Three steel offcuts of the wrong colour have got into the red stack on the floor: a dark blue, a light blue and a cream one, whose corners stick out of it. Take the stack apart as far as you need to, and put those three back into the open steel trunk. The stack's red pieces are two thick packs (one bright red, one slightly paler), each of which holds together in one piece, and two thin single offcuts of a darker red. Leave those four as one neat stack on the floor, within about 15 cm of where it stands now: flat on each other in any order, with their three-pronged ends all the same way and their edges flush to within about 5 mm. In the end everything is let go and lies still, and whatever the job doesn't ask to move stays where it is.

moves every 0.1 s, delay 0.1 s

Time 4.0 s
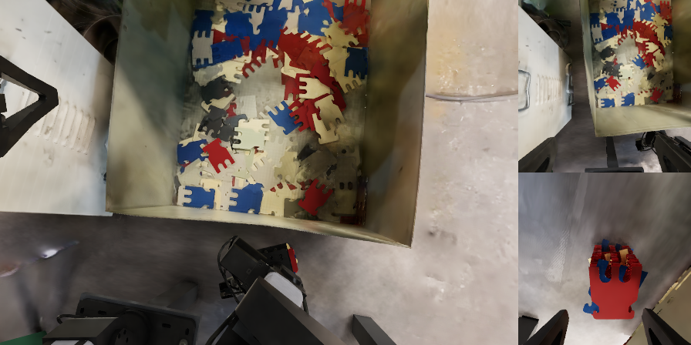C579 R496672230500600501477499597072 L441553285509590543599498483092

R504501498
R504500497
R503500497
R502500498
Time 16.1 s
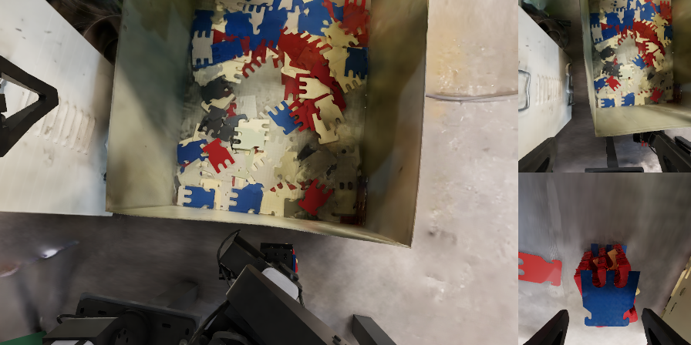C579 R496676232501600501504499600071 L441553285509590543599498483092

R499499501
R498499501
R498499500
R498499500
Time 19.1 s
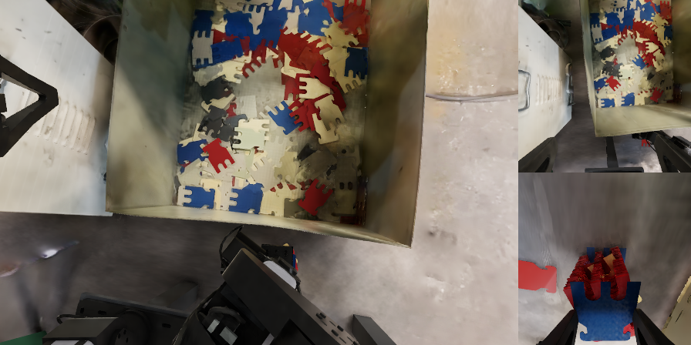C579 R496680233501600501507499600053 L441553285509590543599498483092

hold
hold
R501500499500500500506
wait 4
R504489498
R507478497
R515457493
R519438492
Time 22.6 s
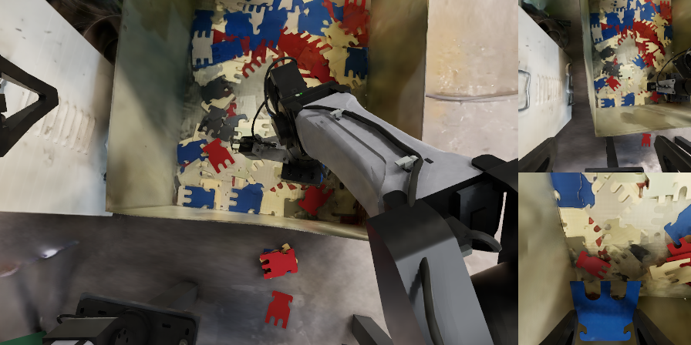C579 R511652285503600495519505598053 L441553285509590543599498483092

R498566512505497502500
R497559510505498502500
R497547510504498502500
R497539510504498502500
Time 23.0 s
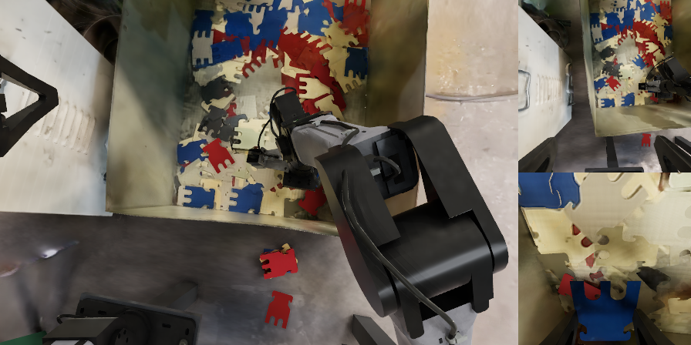C579 R511674285503600495518504598053 L441553285509590543599498483092

R496527512504498502500
R495518515504498502500
R495507515504498502500
R496501513503498501500
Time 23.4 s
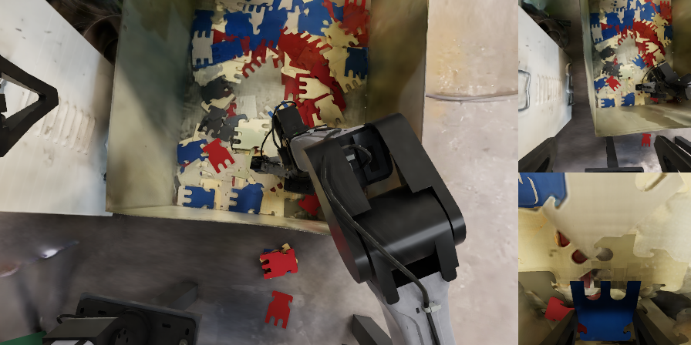C579 R511683285502600497518503598053 L441553285509590543599498483092

R497498509502498501500
R497498508
R498498507
R498498507
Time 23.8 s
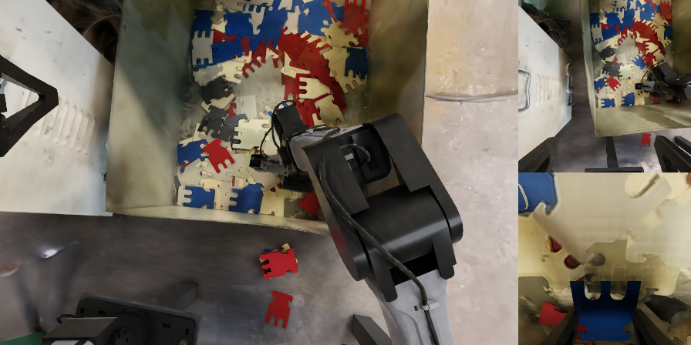C579 R511683287502600498518501598053 L441553285509590543599498483092

R499499505
hold
R501501498
R501501497
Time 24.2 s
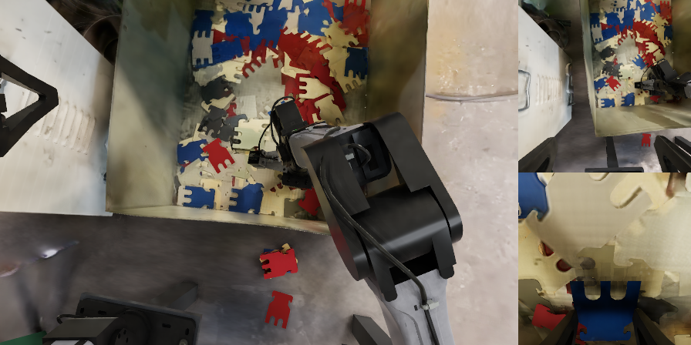C579 R510682289501600500516500599053 L441553285509590543599498483092

R501501497
R501500498
R501500498
R501500498
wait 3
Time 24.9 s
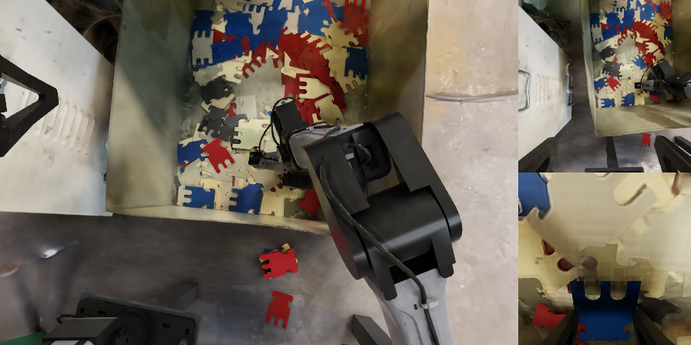C579 R510683288501600499516501599053 L441553285509590543599498483092

hold
hold
hold
R500499500500500500519
R500498500500500500519
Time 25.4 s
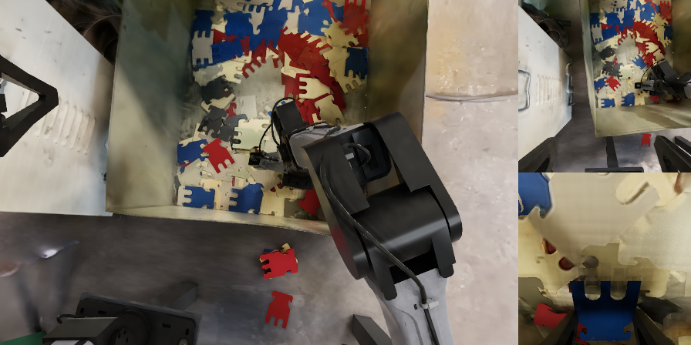C579 R510683288501600499516501599060 L441553285509590543599498483092

R500483500500500500512
R500468501
R499441501
R498416505
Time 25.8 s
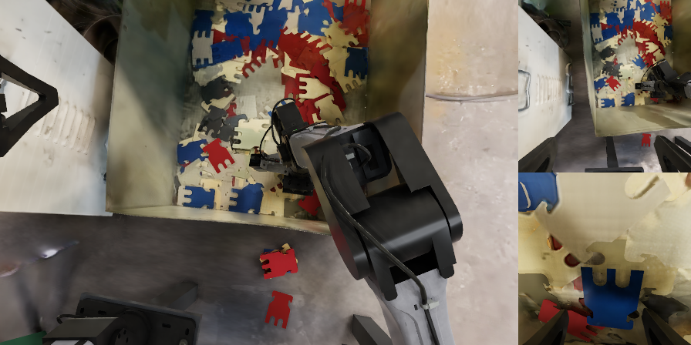C579 R511680286503600495516504599072 L441553285509590543599498483092

R496397506504498501500
R496394502503496501500
R499400488500493500500
R500406477498491498500
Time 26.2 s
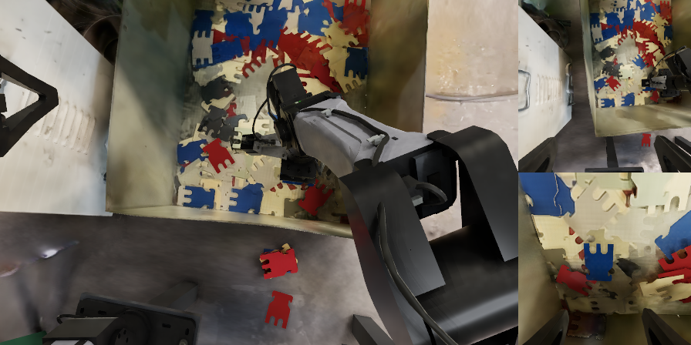C579 R509649291500600502514498599072 L441553285509590543599498483092

R497408469497489498500
R493405465498488499500
R487406457500486499500
R484408450501486500500
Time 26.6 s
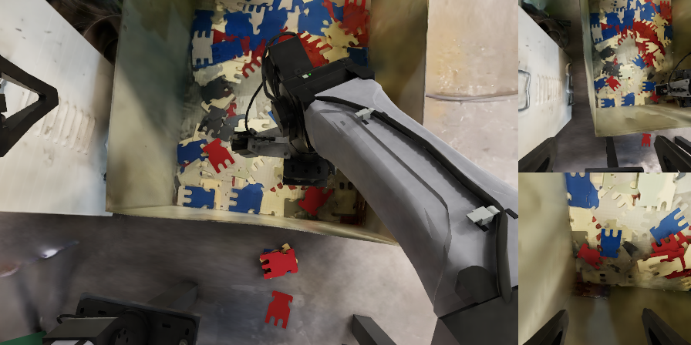C579 R508624283501600499505501600072 L441553285509590543599498483092

R483420437501486500500
R484431428500487499500
R486452417500488499500
R490472407498490498500
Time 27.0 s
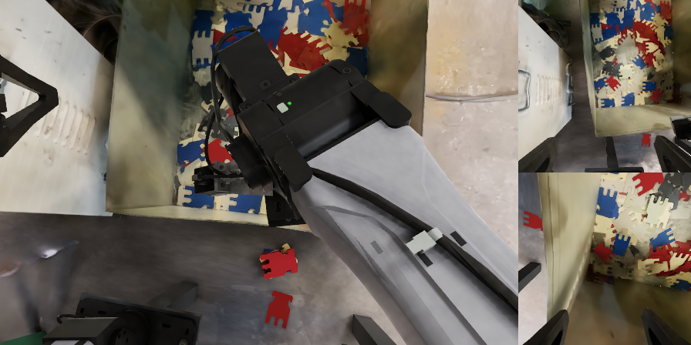C579 R501601265499600502489498599072 L441553285509590543599498483092

R497502407498493498500
R499521415500495499500
R503545433
R500558452505501503500
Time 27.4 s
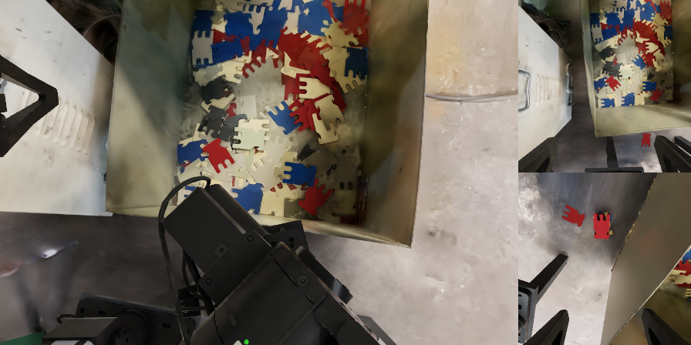C579 R502606233506600495476506597072 L441553285509590543599498483092

R498570475507504506500
R494575489508504508500
R489579505509504510500
R484583514509502510500
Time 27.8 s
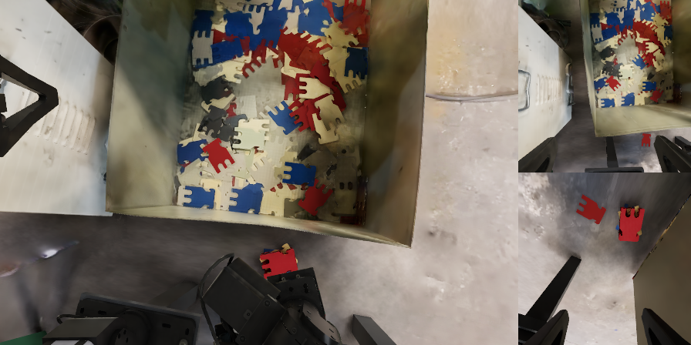C579 R508631222511599493479509597072 L441553285509590543599498483092

R478582523509501511500
R472578530511501512500
R465568535511501513500
R462559534511500513500
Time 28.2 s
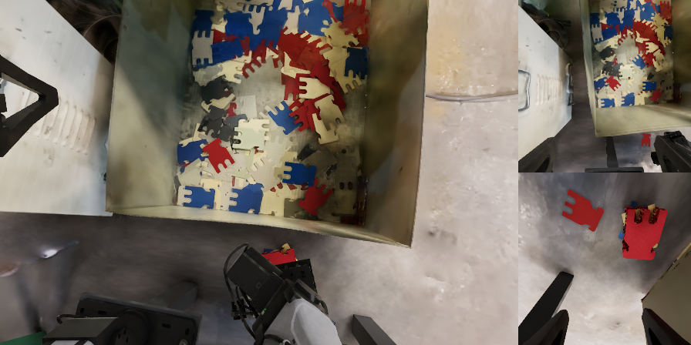C579 R508659224512599491481511597072 L441553285509590543599498483092

R460545533511499512500
R459536531511499512500
R469526523509499510500
R479520515507499507500
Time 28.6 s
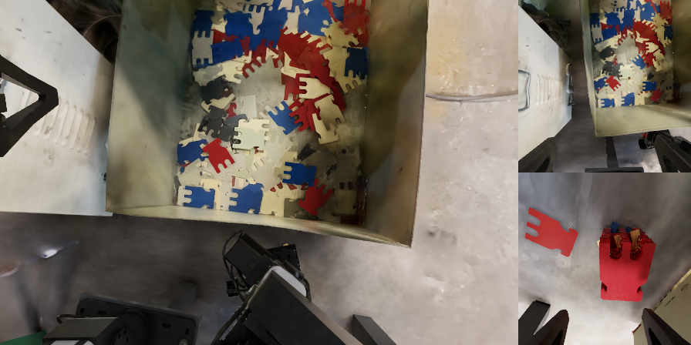C579 R501672230507600496480506598072 L441553285509590543599498483092

R486510510505499505500
R489503508504499504500
R490499507504499504500
R491498506504499504500
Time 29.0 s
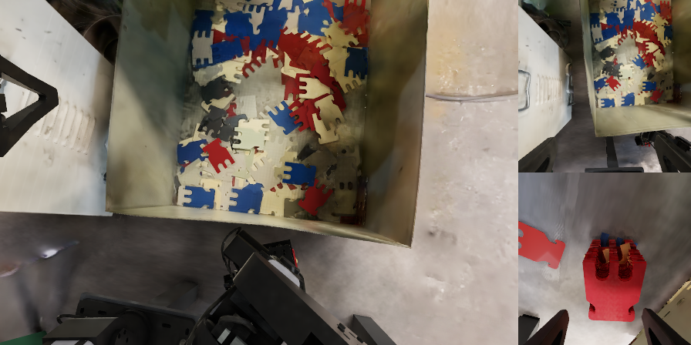C579 R498676232504600498480503598072 L441553285509590543599498483092

R493498504504499504500
R493498504503499503500
R495498503503499502500
R498498501
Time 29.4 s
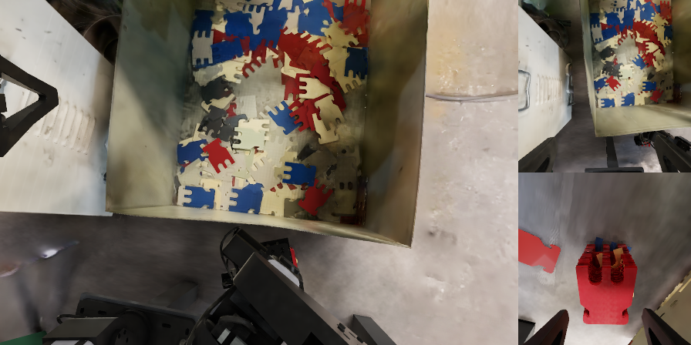C579 R497676233502600499480501598072 L441553285509590543599498483092

R499498500
R500498499
R501498499
R500498501
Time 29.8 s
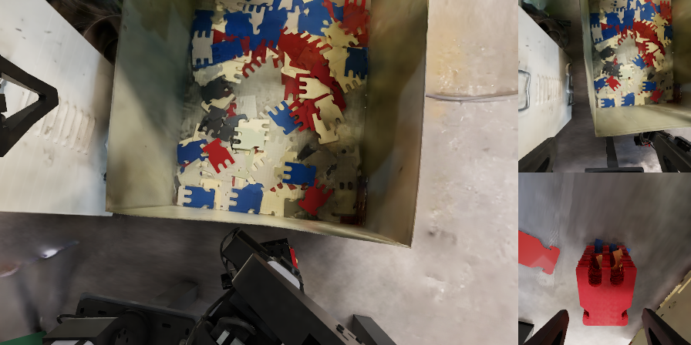C579 R497676232501600500480500598072 L441553285509590543599498483092

R500498502
R499498503
R499498502
R499498502
R499498502
R498505502
R499512501500501500500
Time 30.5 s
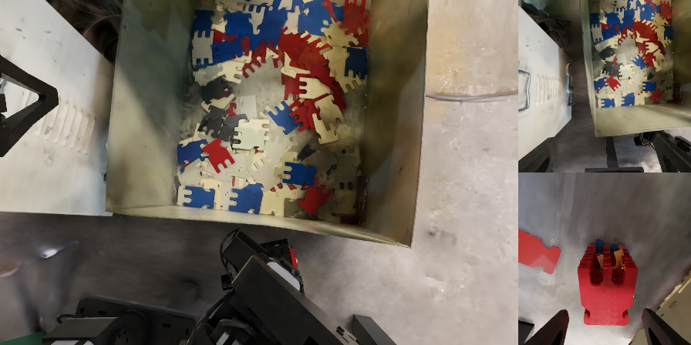C579 R496676233501600500480500598072 L441553285509590543599498483092

R500518501
R501524499
R502523499
R501519499
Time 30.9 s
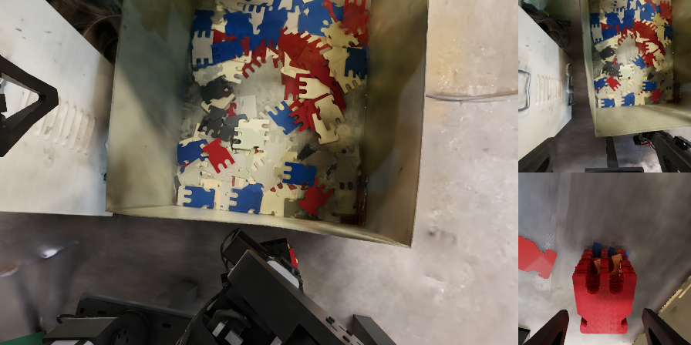C579 R496679233501600501480499598072 L441553285509590543599498483092

R500513500
R500511500
R502510499
R503510498
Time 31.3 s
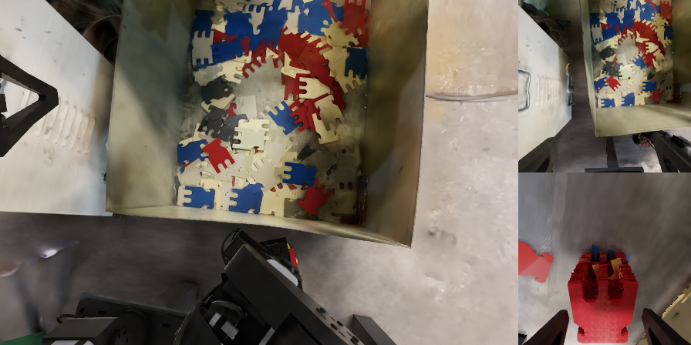C579 R496680233500600501480499598072 L441553285509590543599498483092

R503511498
R503509498
R502505499
hold
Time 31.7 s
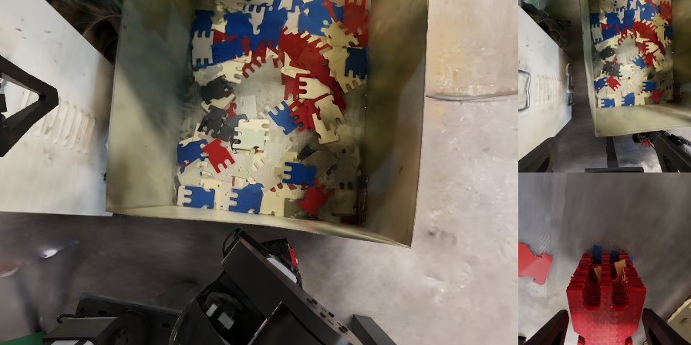C579 R496683233501600500480500598072 L441553285509590543599498483092

hold
hold
hold
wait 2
R500500500500501500472
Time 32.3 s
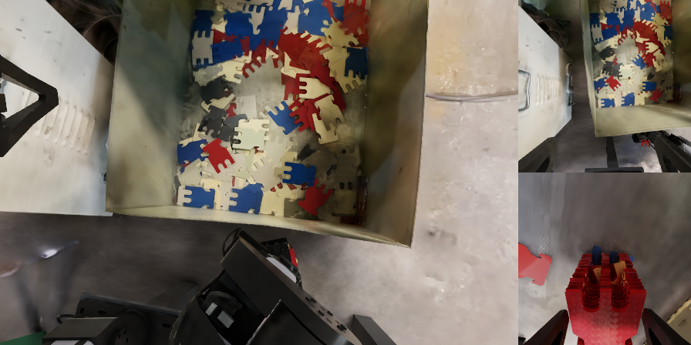C579 R496683233501600500480500598072 L441553285509590543599498483092

R500500500500501500472
R501500500500501500485
R500500500500501500490
R500500500500500500490
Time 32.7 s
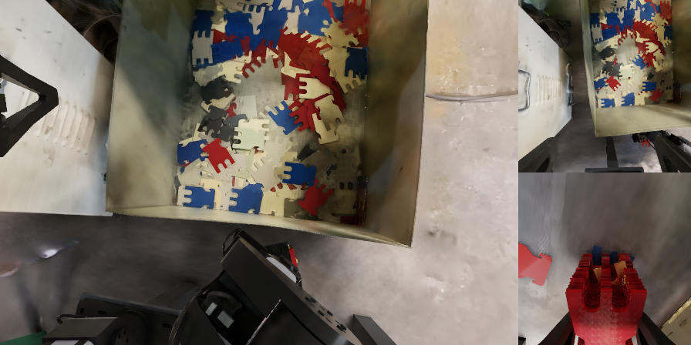C579 R496683233501600500480500598054 L441553285509590543599498483092

R500500500500500500490
R496496503501501502490
R492492506502500503490
R492482503502498503490
R493473499502496503490
R494469487502481502490
R494467476502467502490
R496475469501455500490
R500483468501449499490
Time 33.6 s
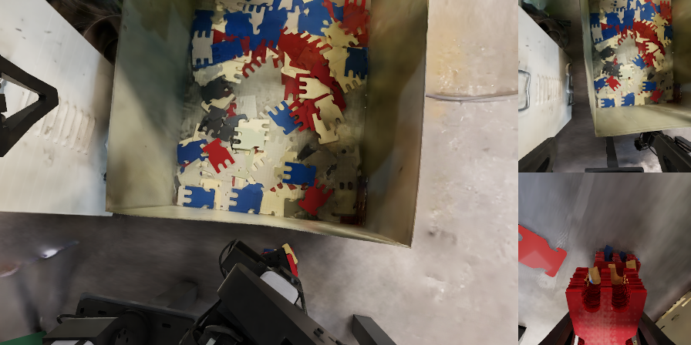C579 R496678228500600501464499593054 L441553285509590543599498483092

R501488471501447499490
R499488473501446501490
R495488471501446502490
R492488469501446504490
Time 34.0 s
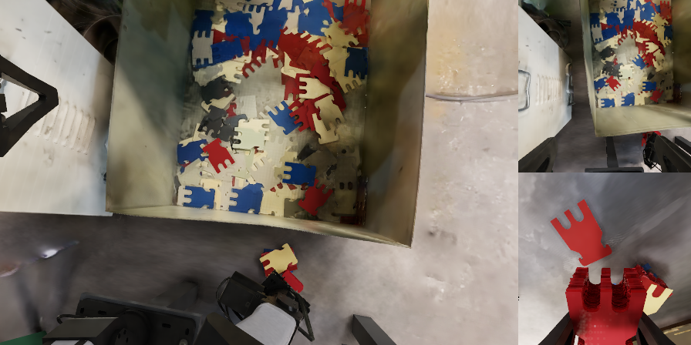C579 R499677216504600499424504565054 L441553285509590543599498483092

R492492468502459504490
R492496470502473505490
R495502480502485504490
R497507489501493503490
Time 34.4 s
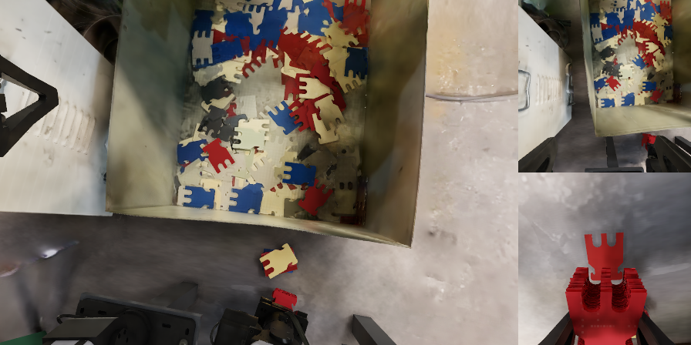C579 R497677204501600501404501529054 L441553285509590543599498483092

R500506496501497502490
R502502498
R500497499
R498496500
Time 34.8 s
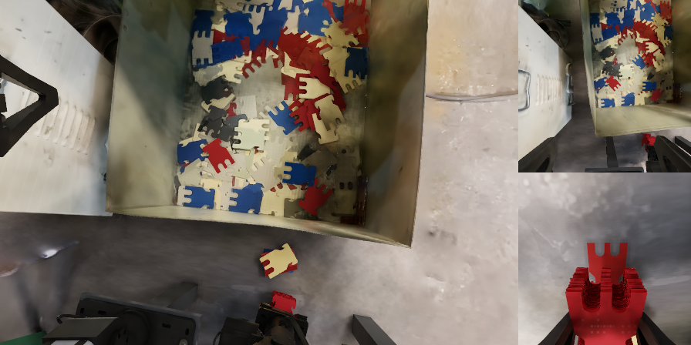C579 R497680203500600501404500528054 L441553285509590543599498483092

R500496499
R501496499
R500497500
R500497500
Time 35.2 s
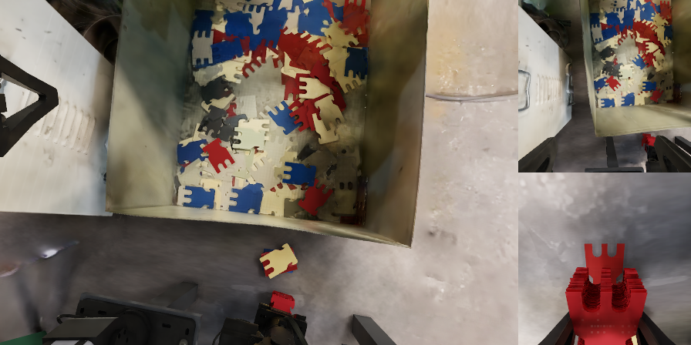C579 R497680203500600501404500527054 L441553285509590543599498483092

R500497500
R500497500
R498497501
R496497501
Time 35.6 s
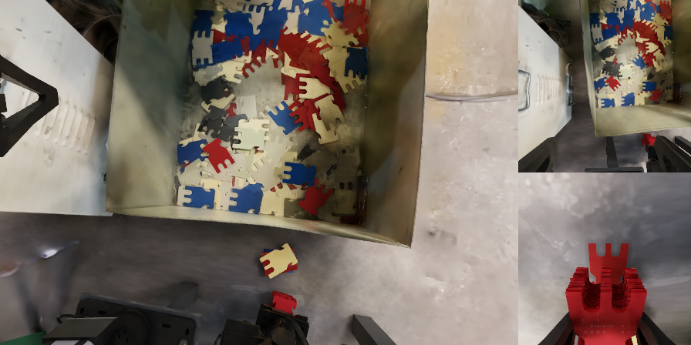C579 R498680203501600501404501527054 L441553285509590543599498483092

R495497501
R497498501
hold
hold
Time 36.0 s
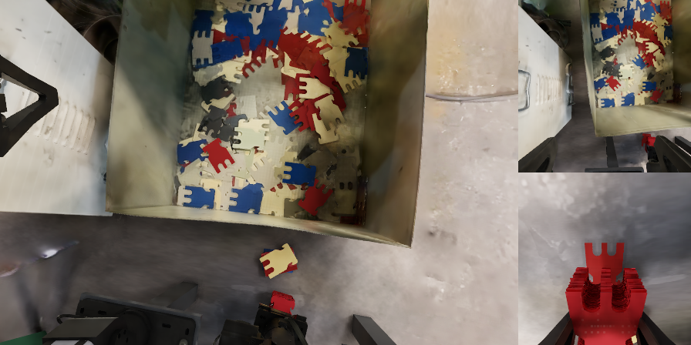C579 R497679203499600502404499527054 L441553285509590543599498483092

hold
R500509497
R499517495
R499525494
R503531494
R502528497
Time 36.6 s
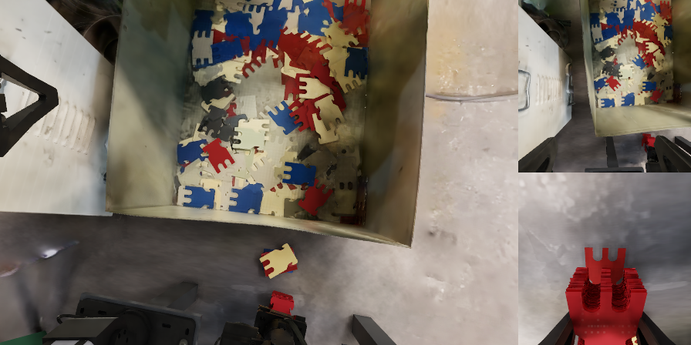C579 R497683202500600502403500524054 L441553285509590543599498483092

R501523498
R500518499
R501516499
R503515499
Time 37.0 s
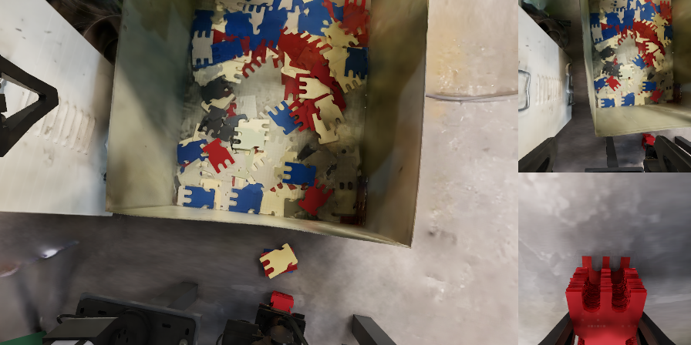C579 R496687202499600502403499524054 L441553285509590543599498483092

R504514498
R505513498
R506511498
R506510498
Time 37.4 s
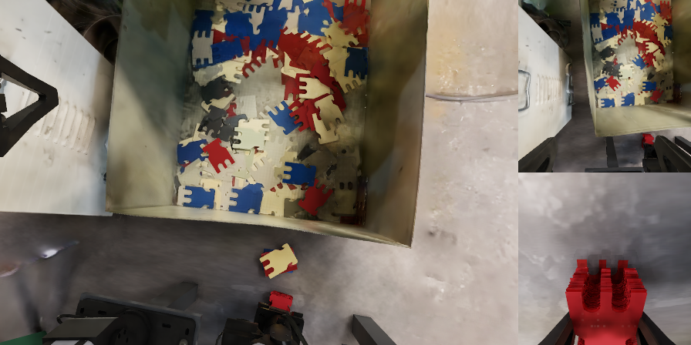C579 R496689202499600502403498524054 L441553285509590543599498483092

R506510498
R507510498499502498490
R507510498499502498490
R506507498
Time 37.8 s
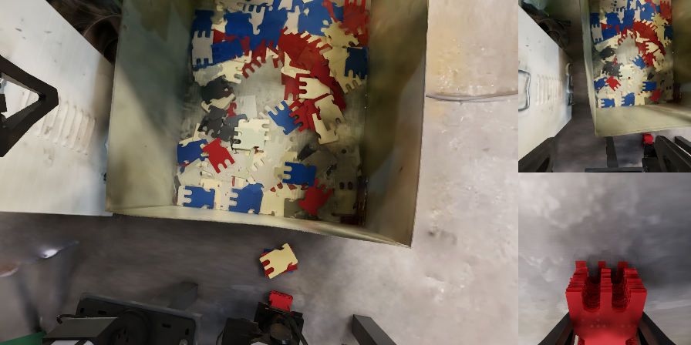C579 R496691202499600502403499525054 L441553285509590543599498483092

R502504499
R501501499
hold
hold
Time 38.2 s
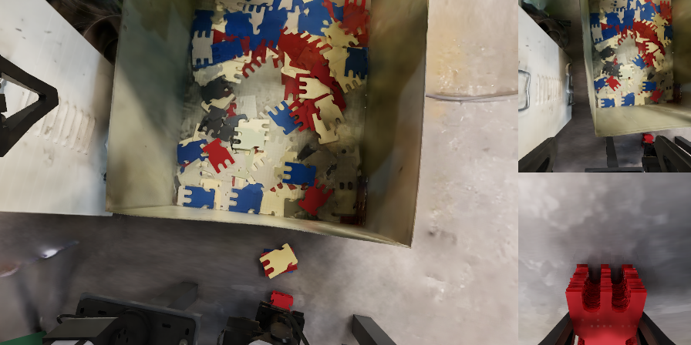C579 R496691202499600502404499526054 L441553285509590543599498483092

hold
hold
R501500500500499499529
R501500500500499499529
R501500500500499499519
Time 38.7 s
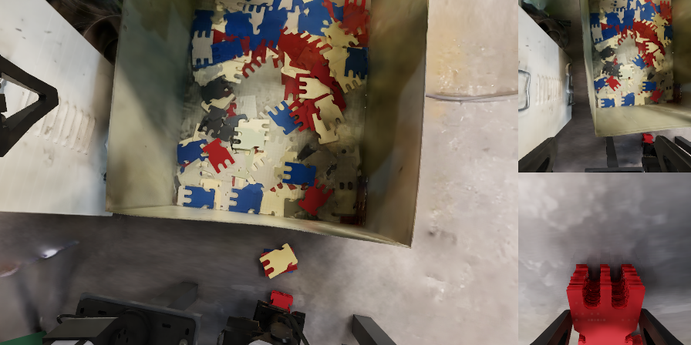C579 R496691202499600502404499526082 L441553285509590543599498483092

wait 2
R502500499
R500498500
R498495500500500500500
R499480500
R499465501
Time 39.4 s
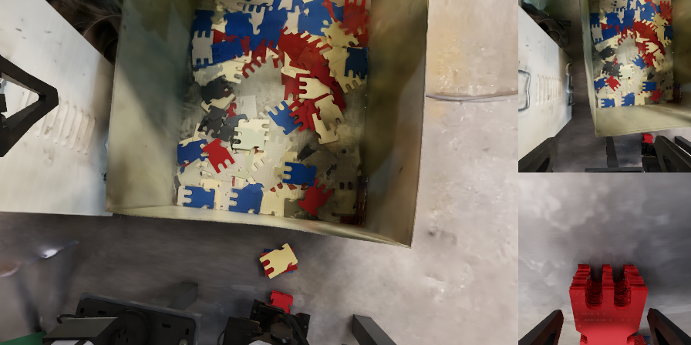C579 R497691202500600502403500526082 L441553285509590543599498483092

R499456517500510501500
R502457534500521500500
R506473546499535498500
R510486549498545497500
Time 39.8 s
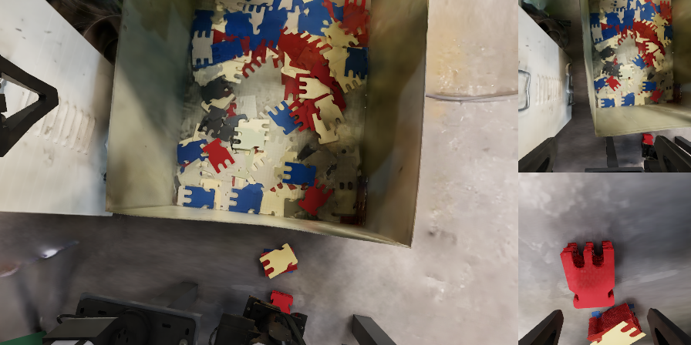C579 R493678210496600503409495542082 L441553285509590543599498483092

R511496546497548496500
R505499548497550498500
R499506546499540499500
R501513540499529499500
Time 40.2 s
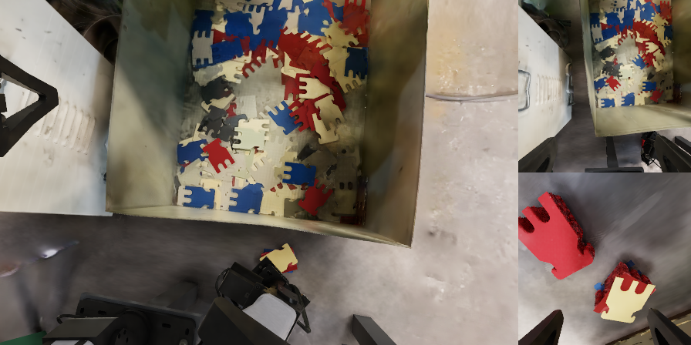C579 R494678227498600503439497579082 L441553285509590543599498483092

R507520521498516497500
R511523508497508496500
R510515501497505497500
R506508502498503499500
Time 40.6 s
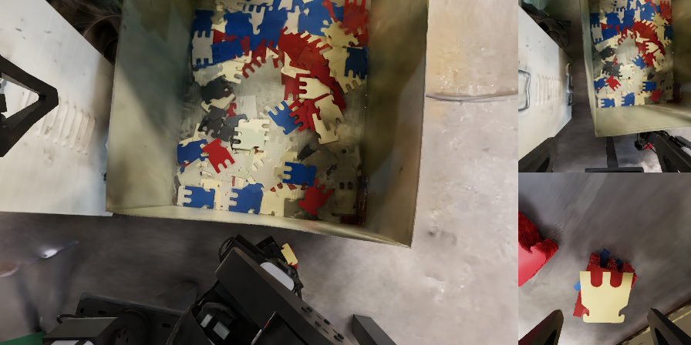C579 R495684231501600501447499585082 L441553285509590543599498483092

R503503504499503500500
R502502504500503500500
R502502503
R502502503
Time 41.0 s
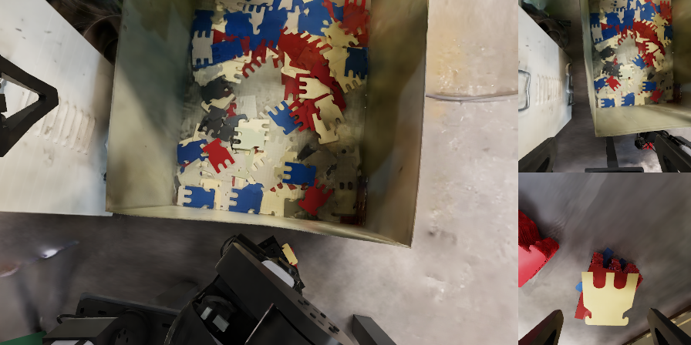C579 R496684232501600501448499585082 L441553285509590543599498483092

R502502503
R502502502
hold
hold
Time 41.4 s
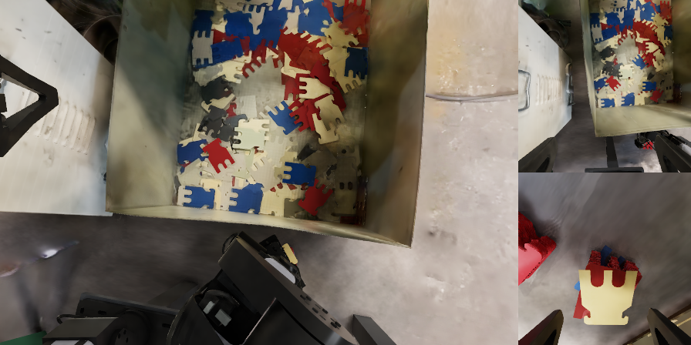C579 R496684232501600501450500586082 L441553285509590543599498483092

hold
hold
R499506502500501500490
R500512503500501501490
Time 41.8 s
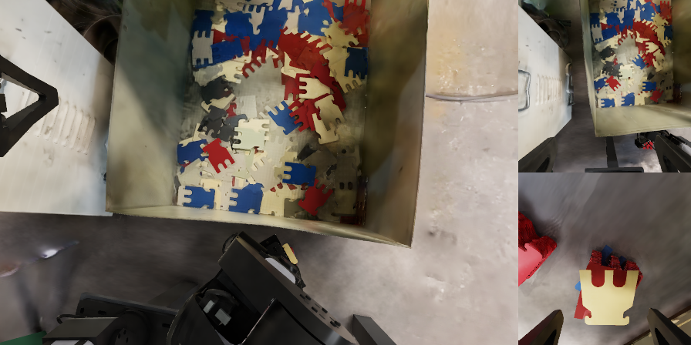C579 R496685232502600501450500587078 L441553285509590543599498483092

R500513503500501501494
R499510503
R495504503
R493502504
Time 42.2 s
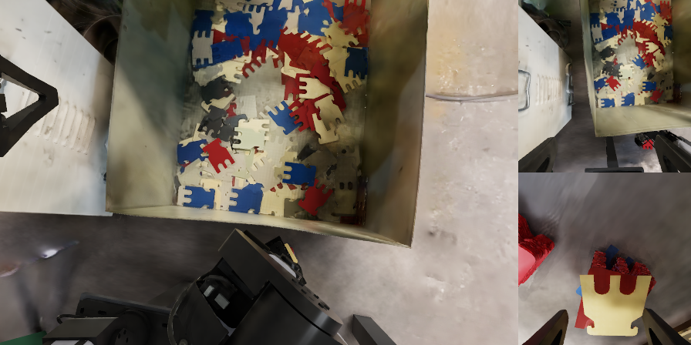C579 R498688232503600500451502587072 L441553285509590543599498483092

R494501504
R495501502
R496500502
R497500501
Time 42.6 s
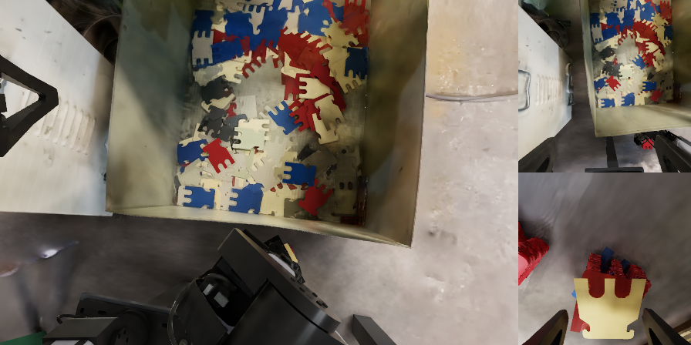C579 R497689233502600501451501587072 L441553285509590543599498483092

R496500502
R497500501
R498500501
hold
hold
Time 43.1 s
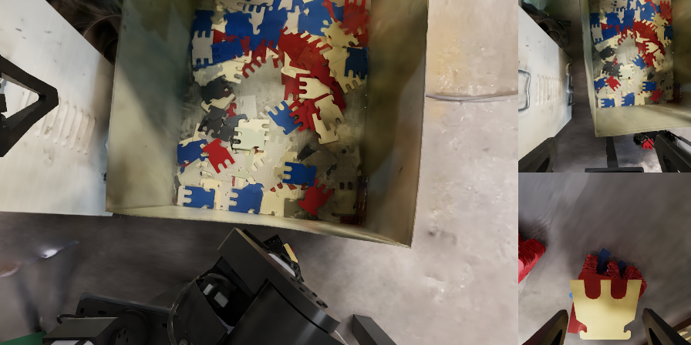C579 R496689233501600501451499587072 L441553285509590543599498483092

hold
hold
R500500499499500500476
R500500499499500500476
R499500499499500500488
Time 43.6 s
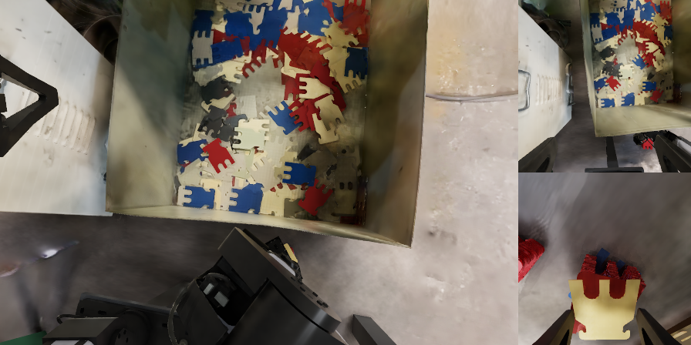C579 R496689234501600501451499587053 L441553285509590543599498483092

R500500498
hold
R501500498
R501500498499500499506
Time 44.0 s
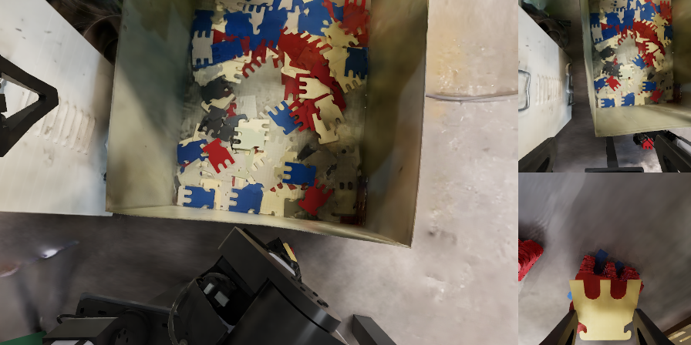C579 R496689234500600501452499587053 L441553285509590543599498483092

R501500498
R501500498
R502500498
R503500497
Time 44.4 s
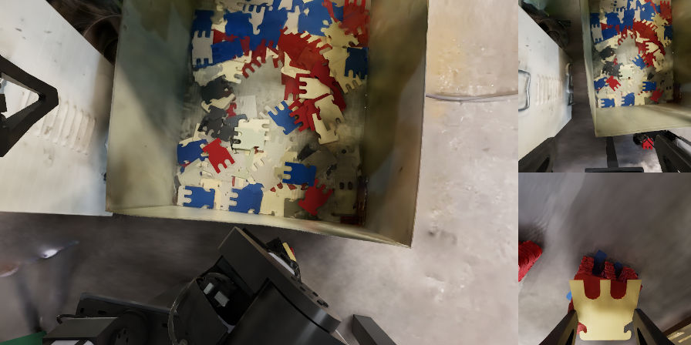C579 R496689234500600501452499587053 L441553285509590543599498483092

R502500498
hold
hold
hold
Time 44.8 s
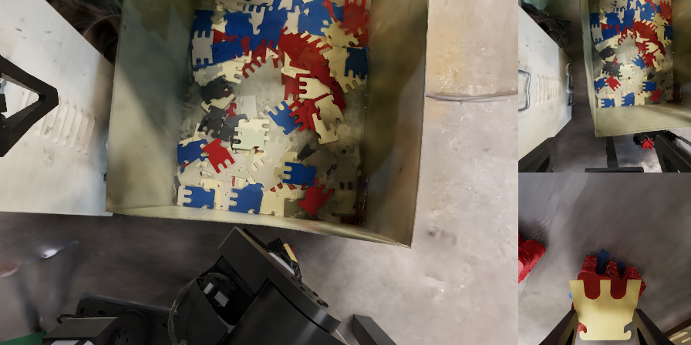C579 R496689233501600501452500587053 L441553285509590543599498483092

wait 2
R502489499
R504478498
R510456493
R513436491
R513421490502500503500
